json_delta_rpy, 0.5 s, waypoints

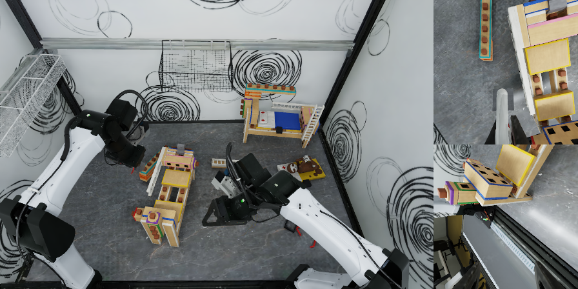R 145 -55 233, -11 69 -72, 29 -67 -69, 56. L 340 196 239, 23 -9 -97, -38 -92 0, 10. Camera -131 -49 897, 64 -2 -77, -1 -100 1

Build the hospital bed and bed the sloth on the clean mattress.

{"right": {"position": {"x": -0.1, "y": -0.2, "z": -0.1}, "rotation": {"roll": 0.0, "pitch": 0.0, "yaw": -0.1}}, "left": {"position": {"x": -153.0, "y": -16.6, "z": 28.0}, "rotation": {"roll": -9.3, "pitch": -25.8, "yaw": 16.7}, "grip": 0.00}}
